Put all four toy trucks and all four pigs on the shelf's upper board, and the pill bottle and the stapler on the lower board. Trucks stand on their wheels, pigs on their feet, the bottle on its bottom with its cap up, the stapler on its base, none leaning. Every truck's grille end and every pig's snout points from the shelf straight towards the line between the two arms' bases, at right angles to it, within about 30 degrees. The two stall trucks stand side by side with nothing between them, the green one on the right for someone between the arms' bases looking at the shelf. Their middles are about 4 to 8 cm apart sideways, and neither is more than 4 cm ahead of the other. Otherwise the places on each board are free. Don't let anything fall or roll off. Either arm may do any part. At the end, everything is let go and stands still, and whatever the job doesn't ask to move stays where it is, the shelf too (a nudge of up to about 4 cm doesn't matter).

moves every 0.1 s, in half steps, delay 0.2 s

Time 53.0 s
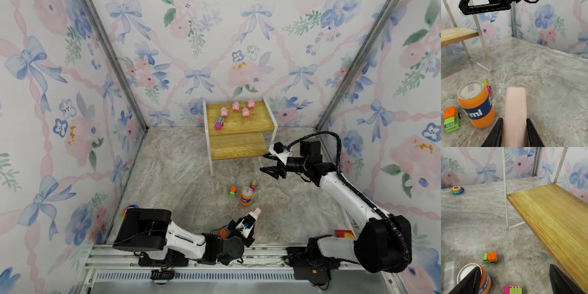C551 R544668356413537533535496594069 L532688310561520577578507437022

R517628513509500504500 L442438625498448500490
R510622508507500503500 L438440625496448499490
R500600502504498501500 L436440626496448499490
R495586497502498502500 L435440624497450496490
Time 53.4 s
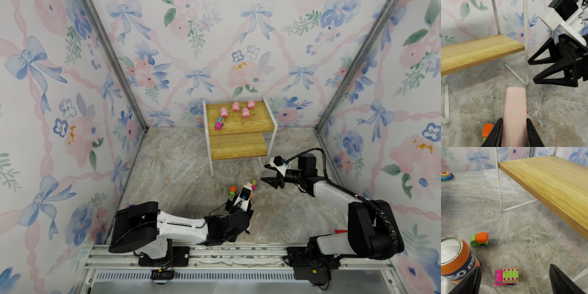C551 R549690357414537536538497593069 L525678332537520591592506462022

R492568489498496500500 L437452621496452499490
R489564482492496499500 L439468621494454501490
R491546483490496500500 L447484611494460499490
R491532485492496501500 L456492602495466495490
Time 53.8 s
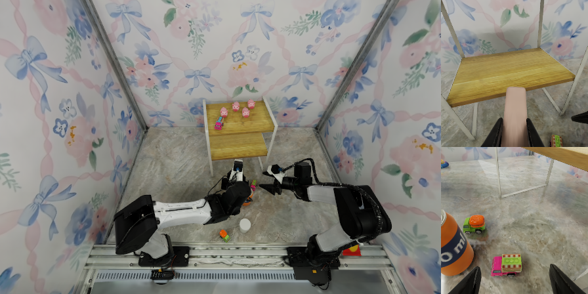C551 R549703357414537536538497592069 L516669355511520597599503488022

R494524489492498501500 L469504583499476492490
R494522489492498499500 L480510569501486492490
R494524487490498500500 L493514552502494491490
R494526487488498500500 L502508544504498489490
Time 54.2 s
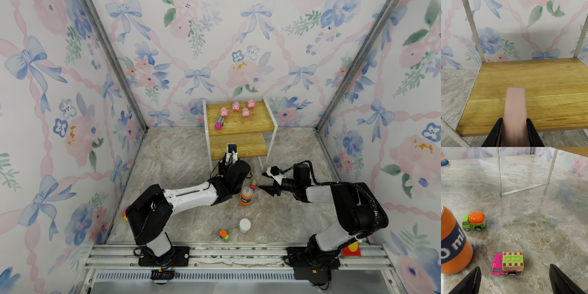C551 R549705356414536536538496593069 L508670372493523597600504506022

R495524487490498500500 L507500537506500489490
R499516492492498499500 L506494533506502491490
R499504496 L505490528506502491490
L506490523507502493490
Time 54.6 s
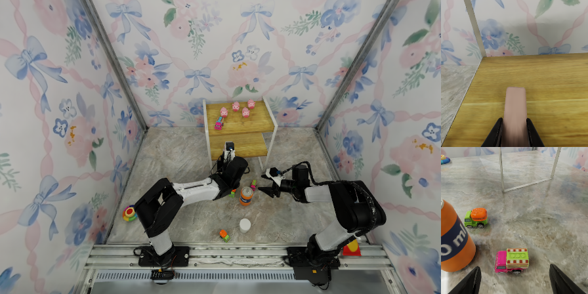C551 R548707355414538535537499593069 L506676379490525596599504509022

L506496519504500497490
L503500516
L502500510
L501500506
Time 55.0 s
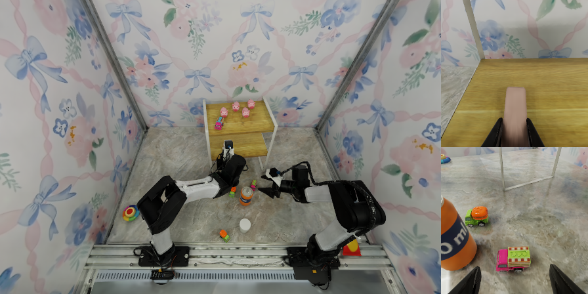C551 R548708355414538534537500593069 L506677382490523597600501510022

R498496502
R498494502
R498494502
R498496502
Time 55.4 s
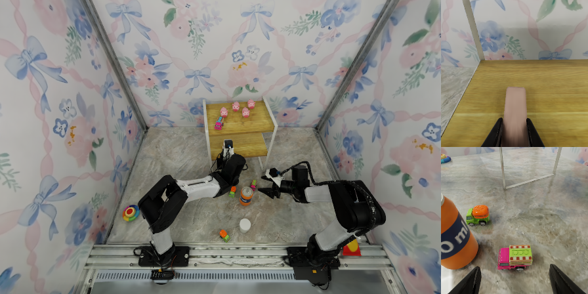C551 R548708354414539533537501593069 L506677383490522597599501510022

hold
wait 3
R492506512508502501500 L500500500498500502529
R484512523514504499500 L500500500498500502529
R476522525512506500500 L495500485499498504524
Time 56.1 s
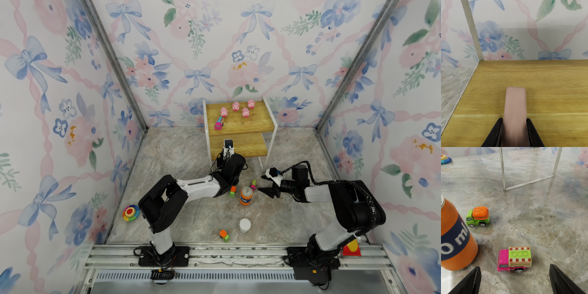C551 R548708355414538533536501593069 L506677383490523597600501510024

R478528522508508501500 L491498471497494507500
R482528522506510501500 L491494451497492507500
R485528519504510499500 L486488435499492506500
R489524516502510500500 L494474414503494504500
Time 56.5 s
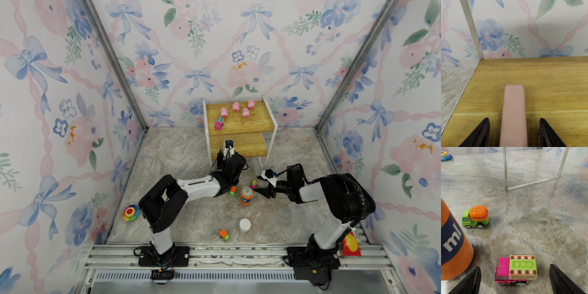C551 R543712356413537532534498594069 L506678382489524596599504510050

R490522514500510500500 L496466401505492503500
R494520511498508498500 L493472394504490501500
R496518509496508499500 L484484389504490499500
R500510510498508498500 L478494404503492495500
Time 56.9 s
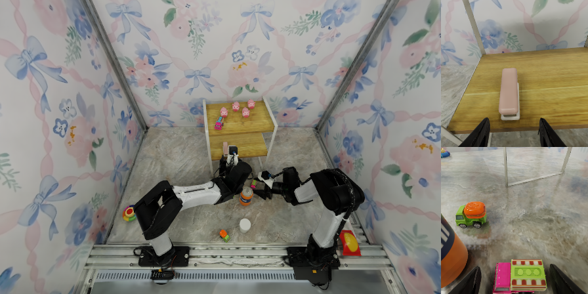C551 R540717356413537532534499594069 L509675371490524597599507508050

R502504512500508500500 L480494422504494489500
R505502513502508500500 L479494453504492489500
R505502513502508498500 L476496472503492493500
R504502511502508498500 L475498484504492497500
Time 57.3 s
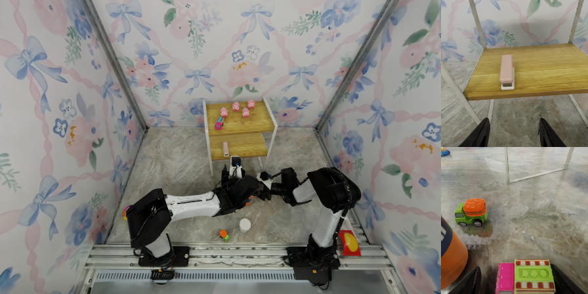C551 R540719356413537531534501594069 L511674357493524597600505506050

R504500511502508498500 L475496486504492499500
R504500509502506500500 L477494488504494499500
R503500506 L479492488504494497500
L484492489504494497500
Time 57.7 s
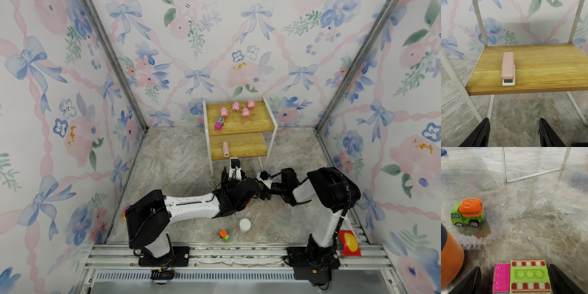C551 R540719357413538533536501593069 L511674356492524597600503508050

L491496494
R502504498 L495502497
R501504496 L498504498
R501504496
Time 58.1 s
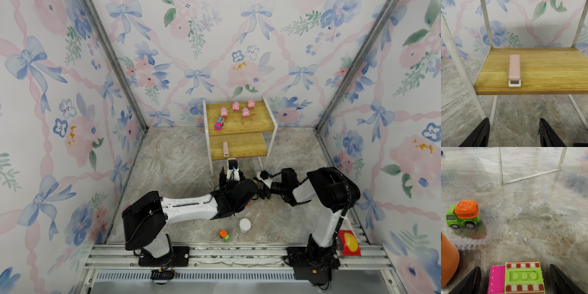C551 R540718358414537535537499593069 L508673355490522597599501510050

R501502496
R501502496
R501502496
R501502496
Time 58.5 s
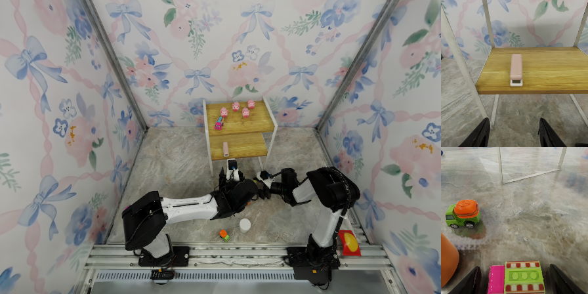C551 R540718358414537535537500593069 L508673355489522597599502511050

hold
hold
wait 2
R500500500500500500460 L504520491495512497500
R500500500500500500460 L509540482490522492500
